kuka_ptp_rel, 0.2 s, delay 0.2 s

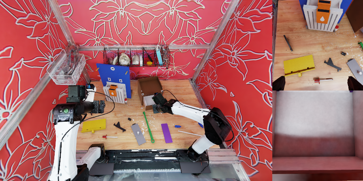R joints 39 92 60 -29 14 24, 322 -98 102, 51 10 -85, 20 -98 0, 12. L joints 2 56 85 -80 4 6, 207 300 330, 63 -5 -78, -8 -100 0, 93. Camera -153 63 862, 66 0 -75, -1 -100 -1

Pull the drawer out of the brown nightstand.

R: PTP_REL {A1 0.50, A2 -1.25, A3 0.52, A4 -3.54, A5 -0.42, A6 1.07}
R: GRIP(0.0)
